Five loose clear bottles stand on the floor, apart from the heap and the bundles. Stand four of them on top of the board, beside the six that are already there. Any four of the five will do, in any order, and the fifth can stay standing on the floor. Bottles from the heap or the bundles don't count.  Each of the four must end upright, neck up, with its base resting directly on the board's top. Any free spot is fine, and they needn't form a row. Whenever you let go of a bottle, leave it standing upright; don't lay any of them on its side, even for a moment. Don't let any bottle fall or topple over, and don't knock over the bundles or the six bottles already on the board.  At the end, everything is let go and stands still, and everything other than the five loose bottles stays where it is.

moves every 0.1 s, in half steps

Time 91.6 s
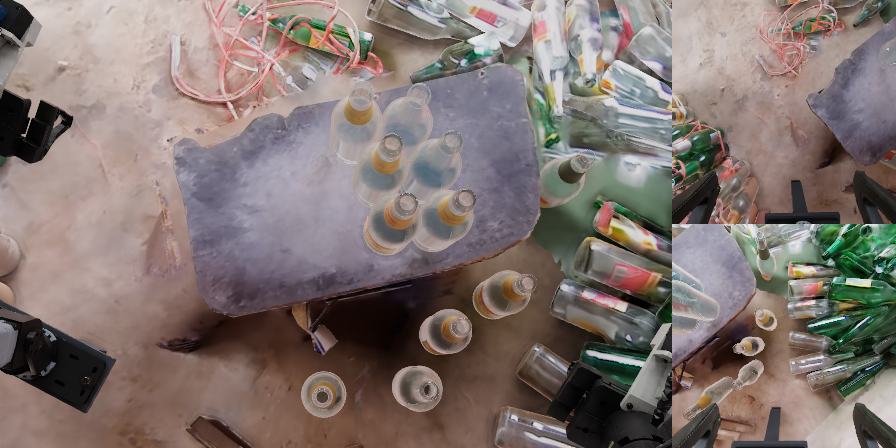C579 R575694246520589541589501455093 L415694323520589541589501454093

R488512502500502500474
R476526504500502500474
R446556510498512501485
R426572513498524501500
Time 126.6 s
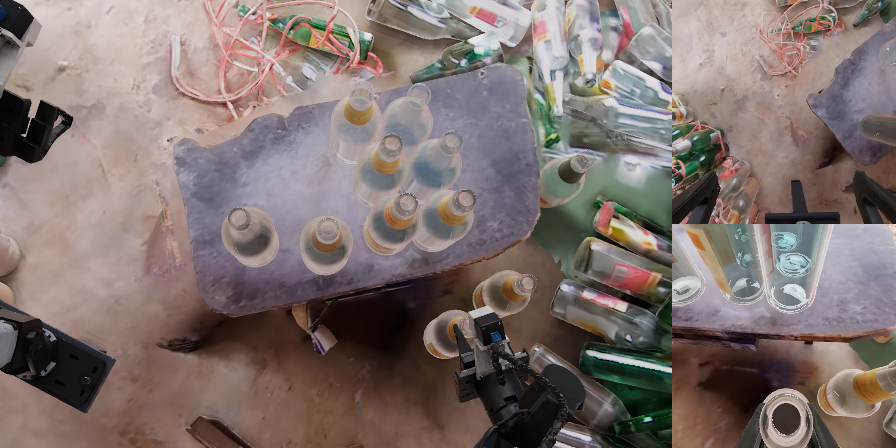C579 R548762266474557578595503530028 L415694323520589541589501454093

R499478509506498500490
R500474513510498499490
R503470516511498496490
R504468518513498495490
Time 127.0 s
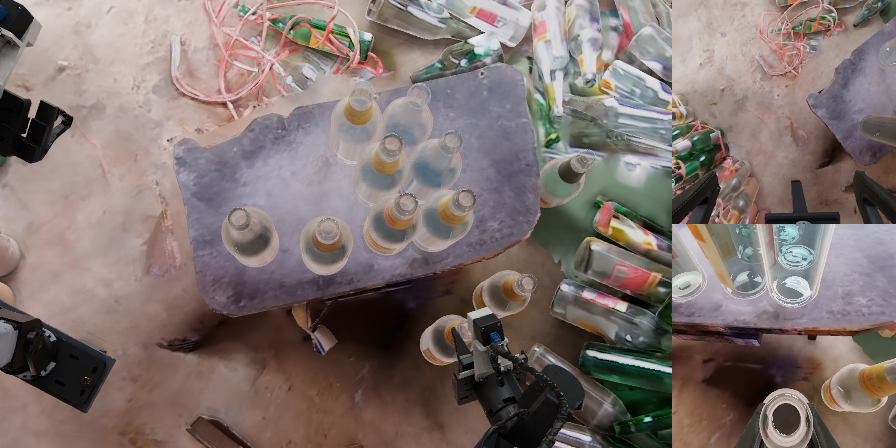C579 R547762265473558577595504530028 L415694323520589541589501454093

R504468518513498495490
R503474516512498498490
R503480514508498499490
R501486510506498500490
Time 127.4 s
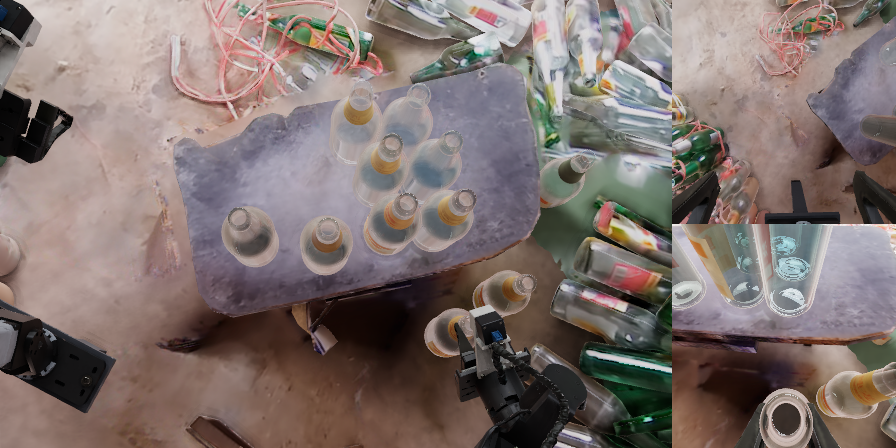C579 R548760267474556579595502530028 L415694323520589541589501454093

R498490505
R496494501
R496498501
hold
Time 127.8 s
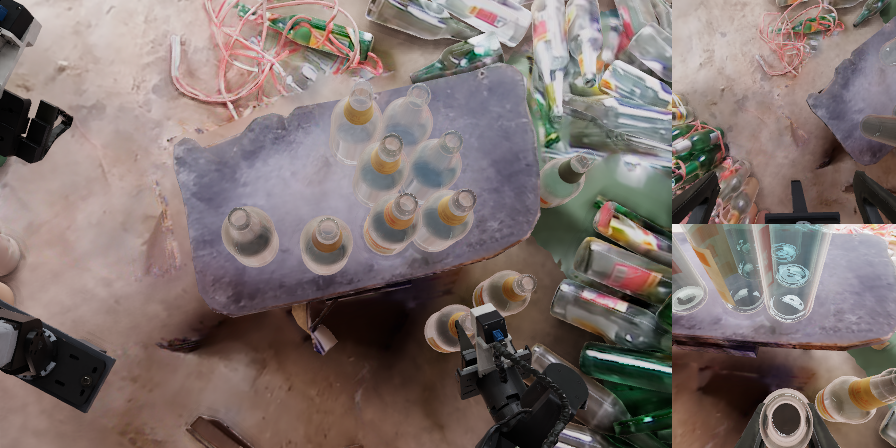C579 R548758268474554580595501531028 L415694323520589541589501454093

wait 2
R499504498
R499504498
R499504498
R499504498
R499504498
R499490498
R499478498
R503440501500502500490
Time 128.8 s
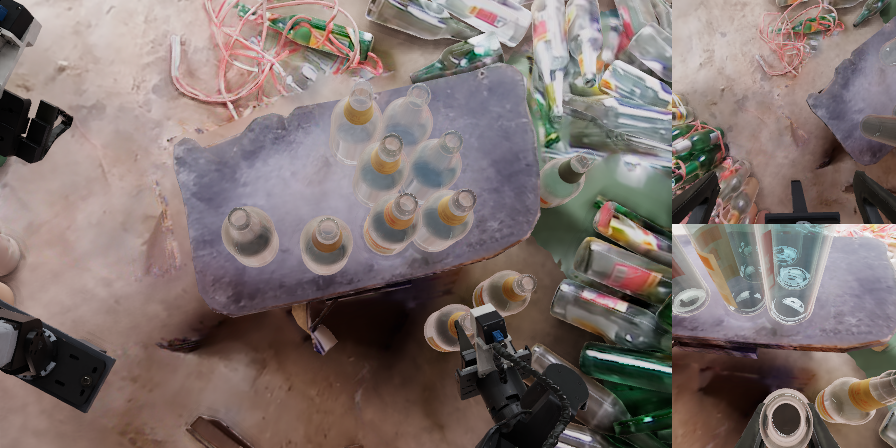C579 R548757268473554580595501531028 L415694323520589541589501454093

R504406505500504500490
R507366508501508502490
R507348508497512503490
R510350503490514508490
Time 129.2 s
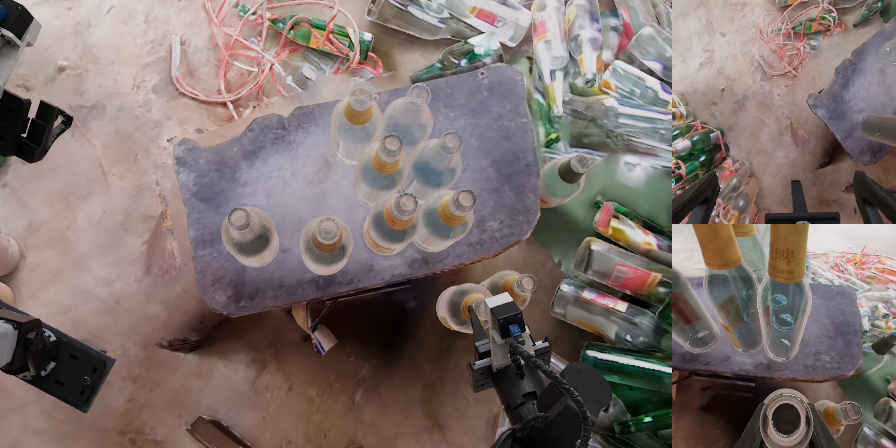C579 R549732272476547585595496530028 L415694323520589541589501454093

R511360501484518510490
R519374506482522510490
R528380514482524510490
R541398528484524508490
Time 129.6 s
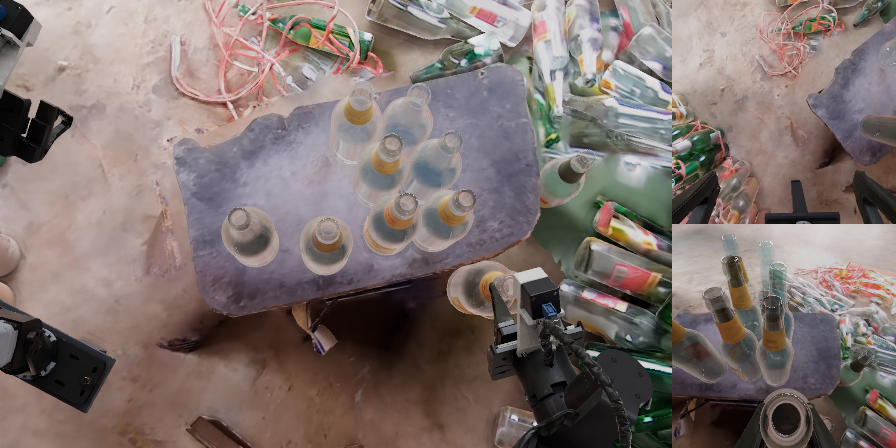C579 R551706276479546586597499524028 L415694323520589541589501454093

R555414542486524507490
R569450565487524505490
R578470579487524505490
R576488603491522503490
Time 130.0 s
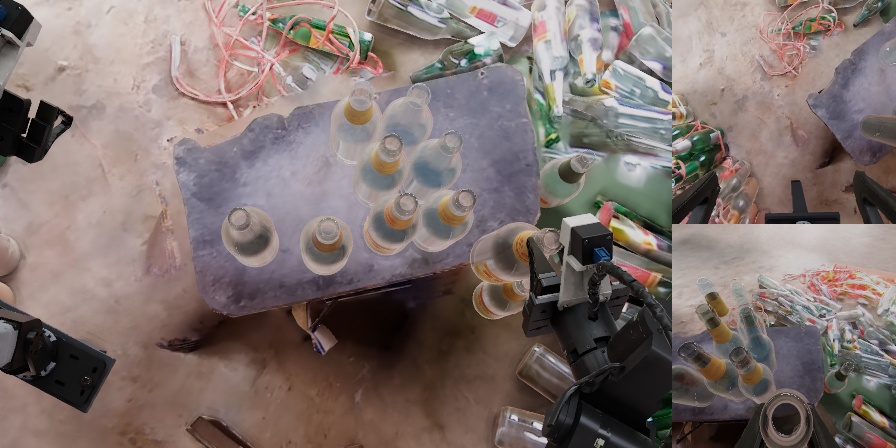C579 R560696288484549586598503517028 L415694323520589541589501454093

R571494619494522500490
R548500640499520498490
R533502656503518497490
R520506662507518496490
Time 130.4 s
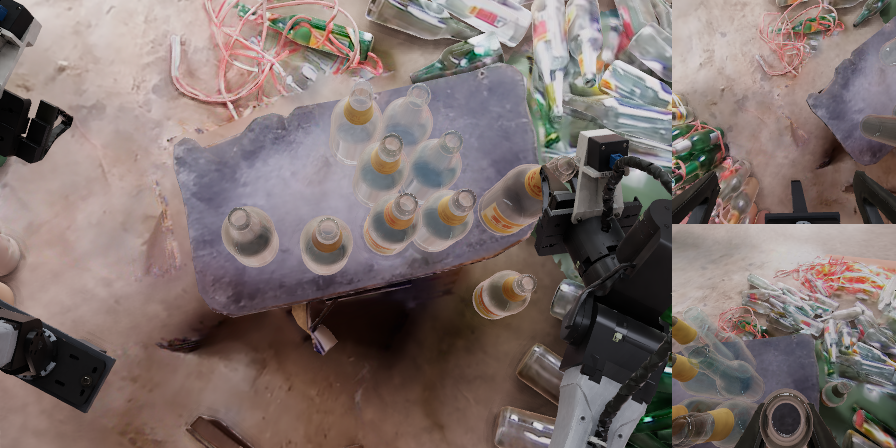C579 R564700310485552584599507513028 L415694323520589541589501454093

R514508662509518495490
R515514636510520492490
R518520614510520492490
R526524576510520492490
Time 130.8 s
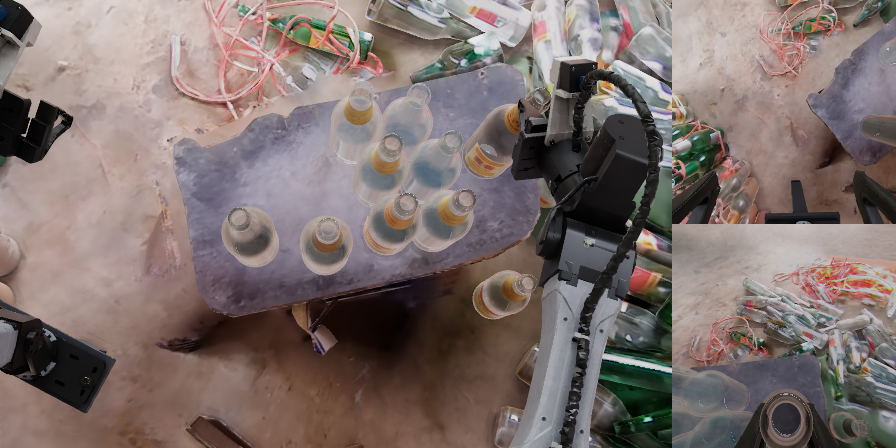C579 R561708330486553584599507512028 L415694323520589541589501454093

R530526551510518492490
R531518529510516492490
R530516519512514492490
R526518514508512493490
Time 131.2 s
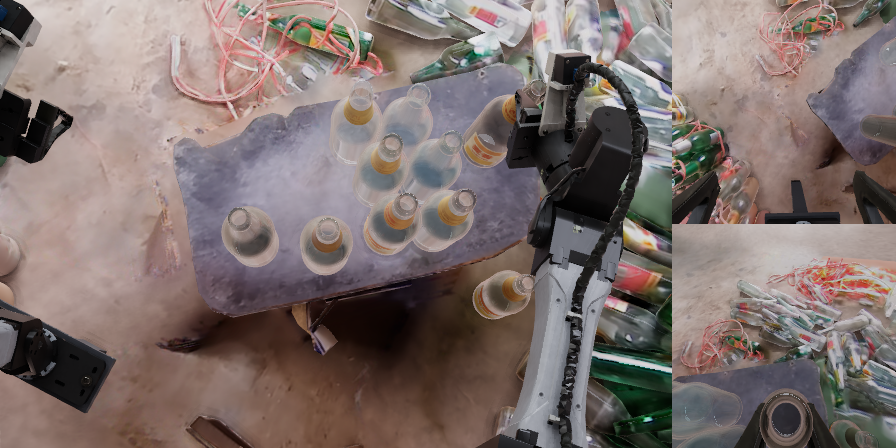C579 R561713334489551585599507509028 L415694323520589541589501454093

R525520510506512494490
R525506510506512494490
R525502510506512492490
R524502509504512492490
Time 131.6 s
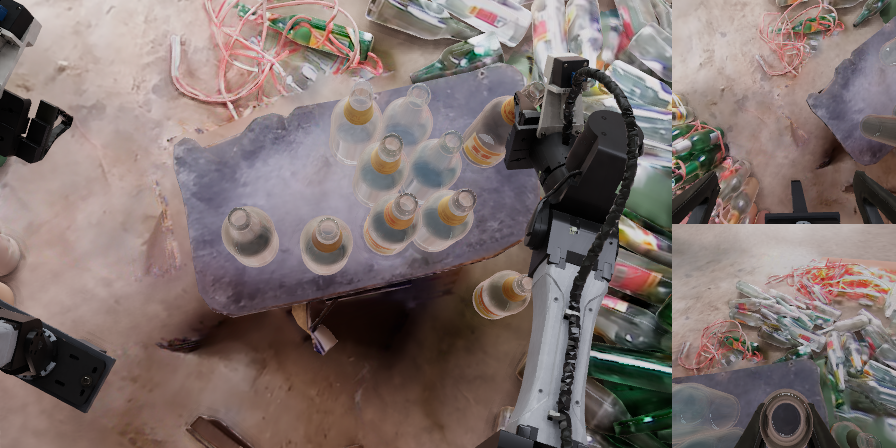C579 R562714334489550586599507509028 L415694323520589541589501454093

R522502507504510492490
R522502507504510492490
R522502507504510494490
R519500506502510495490
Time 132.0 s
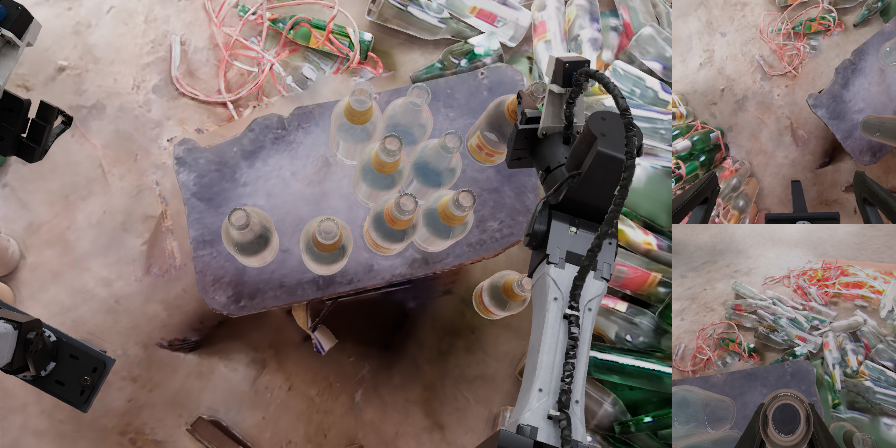C579 R563715335492550586600505506028 L415694323520589541589501454093

R515500506502506495490
R510500503
R505500502
hold
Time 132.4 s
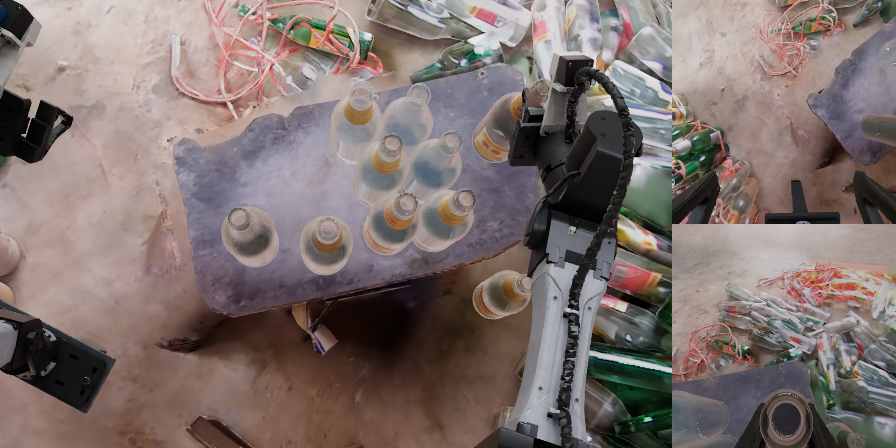C579 R564715335495549587600503504028 L415694323520589541589501454093

hold
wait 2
R500500500500500500540
R500500500500500500540
R499504498498500501533
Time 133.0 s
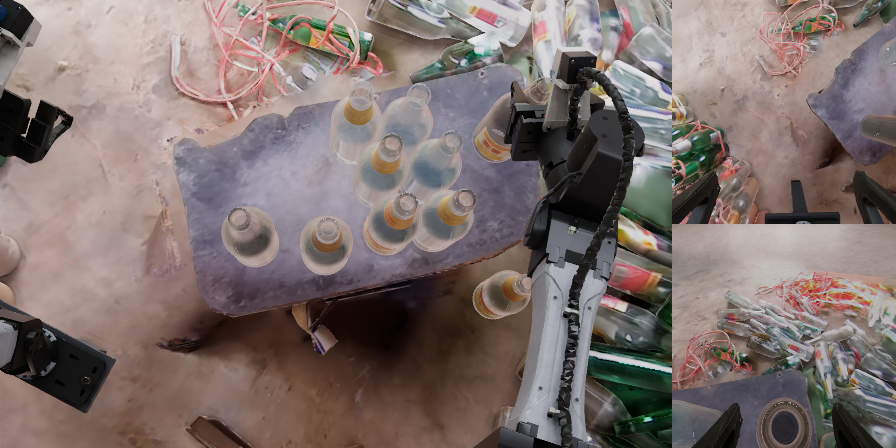C579 R565712337496545589600501504066 L415694323520589541589501454093

R496520489489500504500
R495526487487500505500
R495526487487500505500
R495524487489500504500
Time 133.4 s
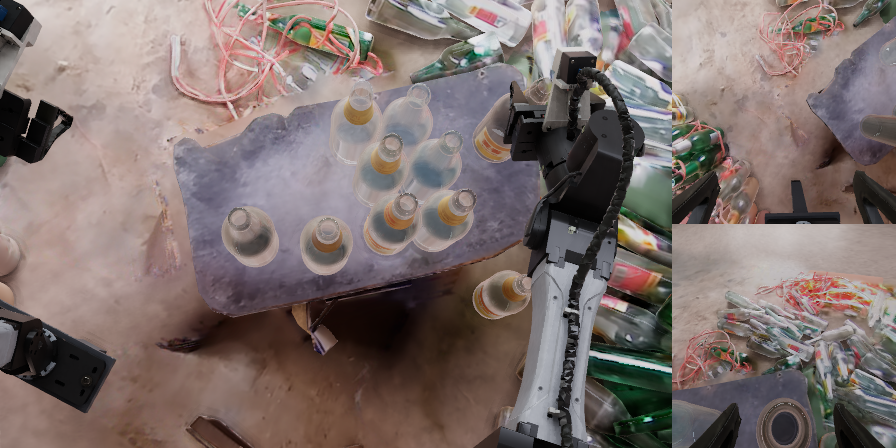C579 R565712337496546589600502504067 L415694323520589541589501454093

R497506480489498504500
R500486475491498503500
R504478456490492501500
R507470440490488497500
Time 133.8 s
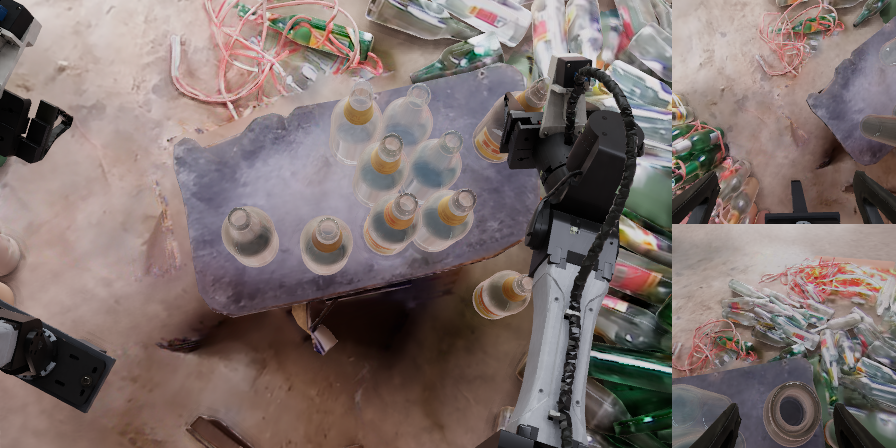C579 R564714333492552585600505506067 L415694323520589541589501454093

R518494405485486494500
R525526377478484493500
R520580356470486493500
R514616351466488495500
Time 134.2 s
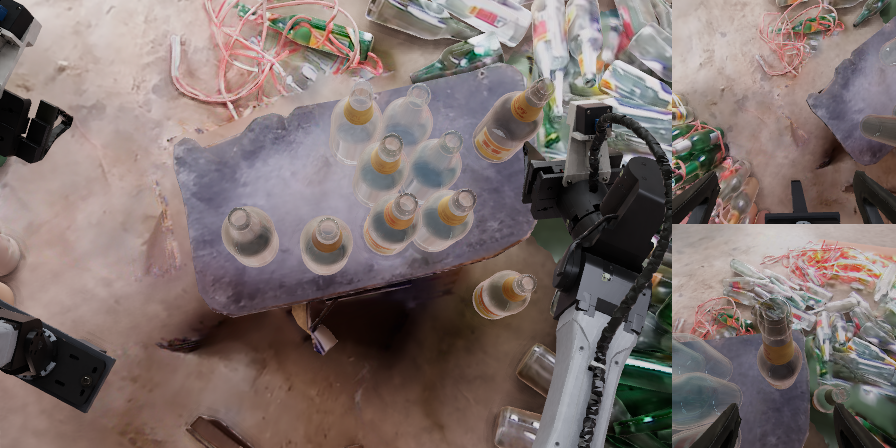C579 R569717316491560580599502510067 L415694323520589541589501454093

R507632349466490495500
R507630354470492493500
R511616359476494491500
R511608365480494490500
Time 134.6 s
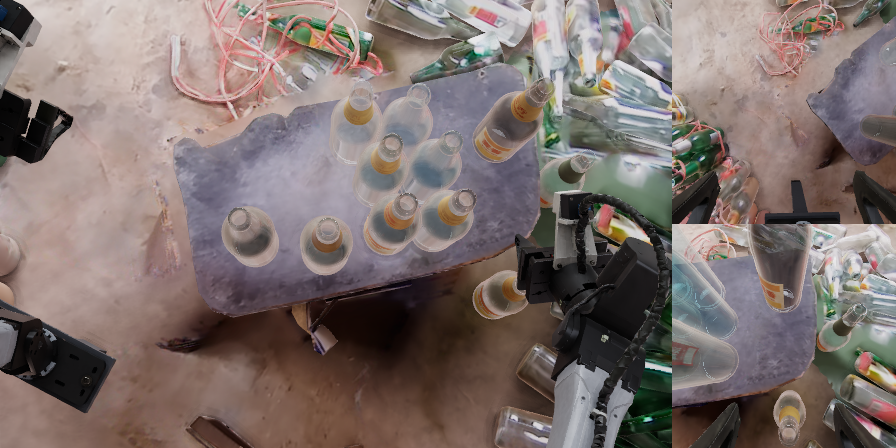C579 R570739291490574567599504510067 L415694323520589541589501454093

R512590388487494492500
R512576405493494492500
R509552435499494492500
R503536454502494493500
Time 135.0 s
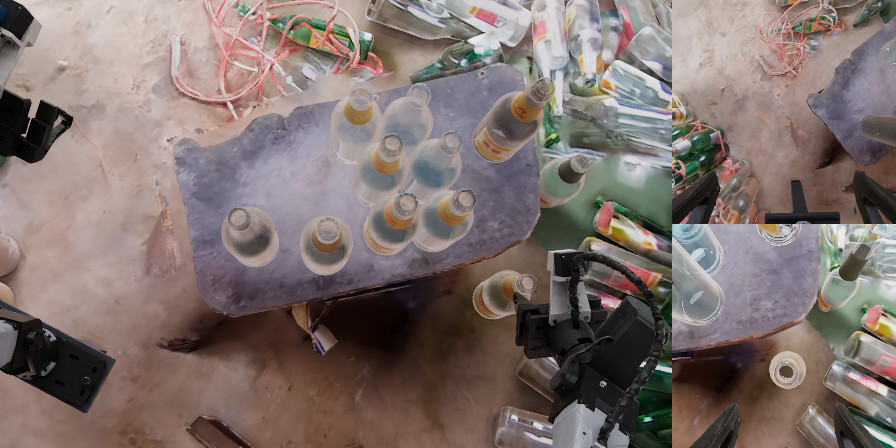C579 R573752275491579561599503510067 L415694323520589541589501454093

R500514481504492494500
R497504492505494496500
R496500495506496498500
R496502493
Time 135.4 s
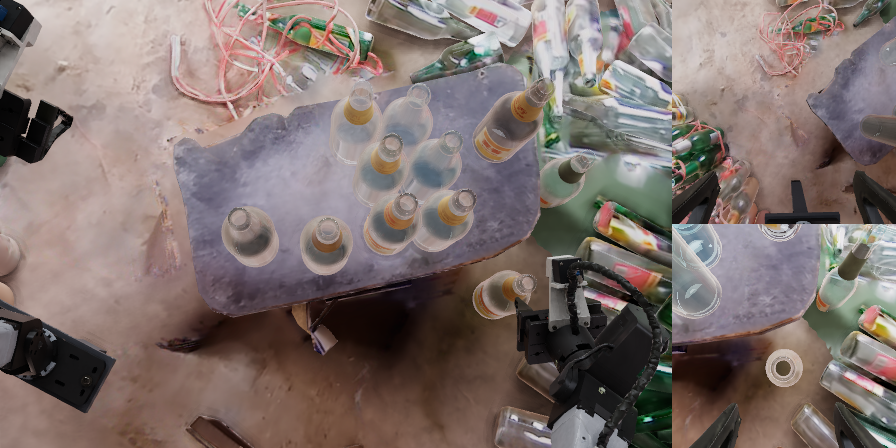C579 R573752275492578562599500512067 L415694323520589541589501454093

R495504491
R495504491
R496504493
R496502495
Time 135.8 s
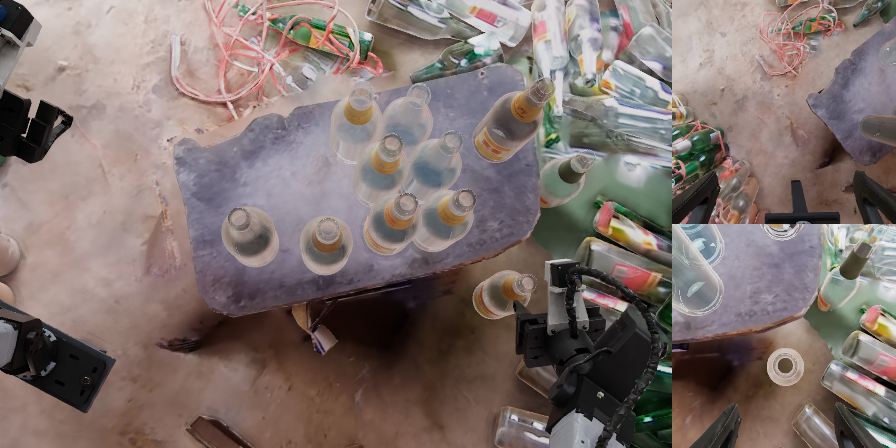C579 R573753274492578562599501513067 L415694323520589541589501454093

hold
hold
hold
hold
R500514506
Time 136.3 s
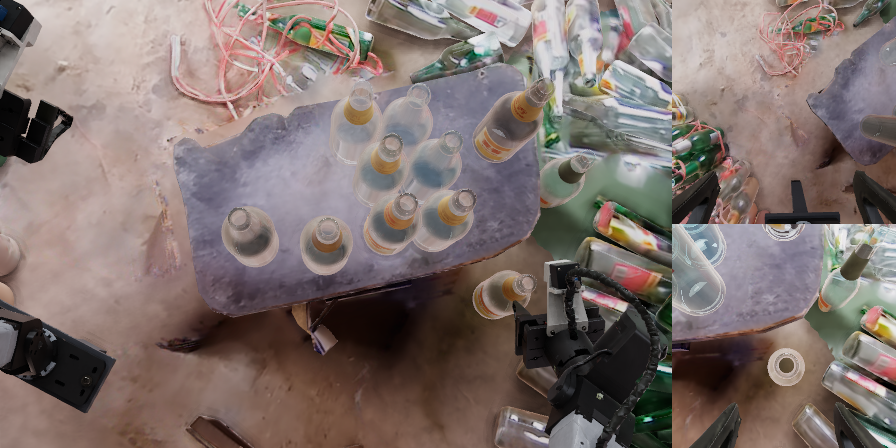C579 R572753274491577563599501513067 L415694323520589541589501454093

R503528514
R501556527
R497584541
R495594542495500504500
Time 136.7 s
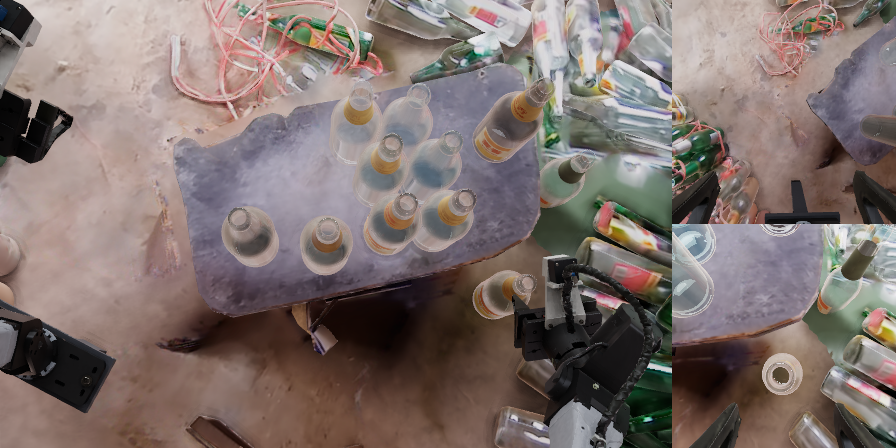C579 R573760277491577563599501514067 L415694323520589541589501454093

R493582542
R502554535
R505538532501506496500
R506524523499506496500
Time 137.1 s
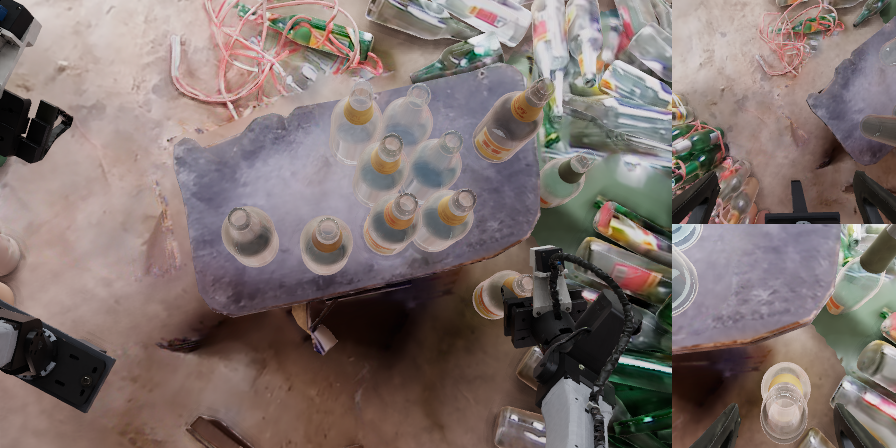C579 R572768281490577563599501515067 L415694323520589541589501454093

R505520515
R504518507
R504516505
R502518506496504499500
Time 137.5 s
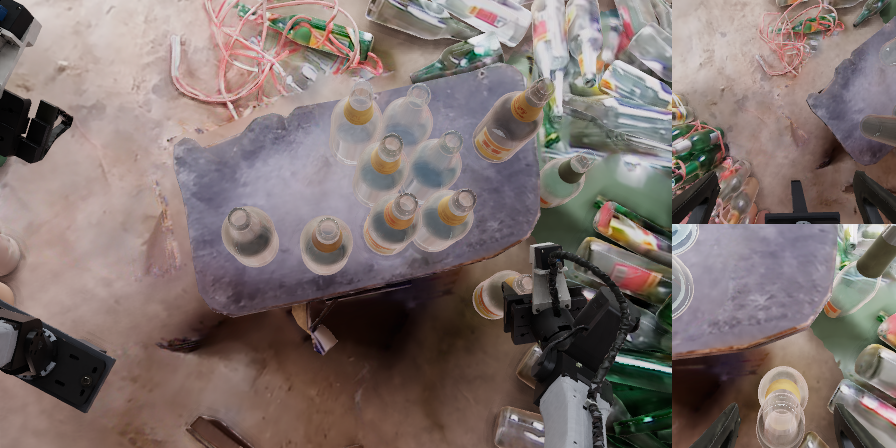C579 R572768282491576564599500514067 L415694323520589541589501454093

R501518504494504502500
R501516504
R501508504
R502498506
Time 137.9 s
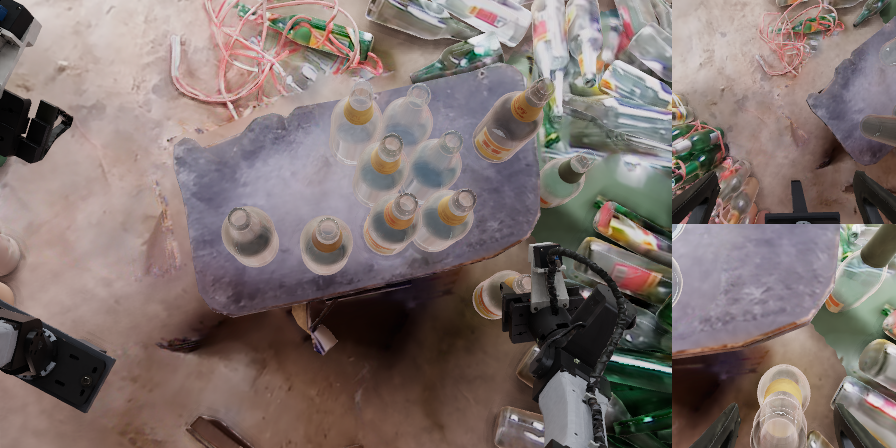C579 R572770282491578562599501512067 L415694323520589541589501454093

R501496504
hold
hold
hold
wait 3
